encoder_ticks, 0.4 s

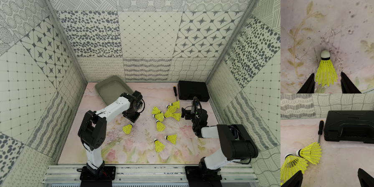R joints 0 91 23 45 -1 1, 396 -301 86, 92 2 -40, 1 -100 -1, 91. L joints -32 106 84 -65 -1 3, 304 117 96, 4 -3 -100, -58 -82 0, 43. Camera -106 62 878, 63 0 -77, 0 -100 0
2051,3078,2311,2560,2037,2057,91,1681,3251,3009,1308,2041,2082,43

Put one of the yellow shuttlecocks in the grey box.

2051,3078,2311,2560,2037,2057,91,1680,3256,3005,1308,2042,2085,42
